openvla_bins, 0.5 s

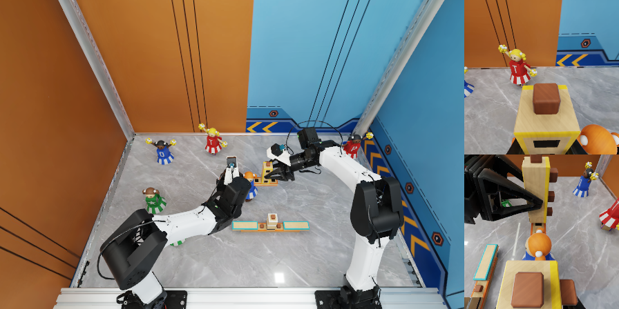R 129 63 877, -87 31 38, 0 -77 64, 43. L -2 62 859, -1 -57 82, 100 1 1, 31. Camera 883, 0 -64 -77

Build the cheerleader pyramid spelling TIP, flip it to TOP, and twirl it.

129 129 129 128 130 127 0 129 132 134 124 126 130 0
